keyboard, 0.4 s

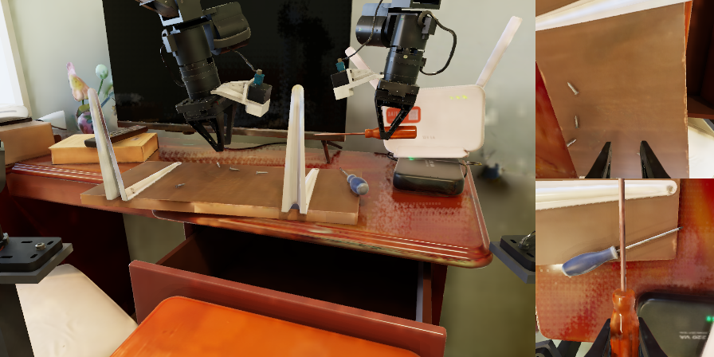R 211 136 675, -16 99 3, 30 2 95, 23. L -86 145 663, 22 96 14, -38 22 -90, 27. Camera 464, -1 31 95, 100 2 0

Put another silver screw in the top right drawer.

R> d8 f3 s110 k1 q7 j1 x23 L> d12 f26 w95 k6 q2 j3
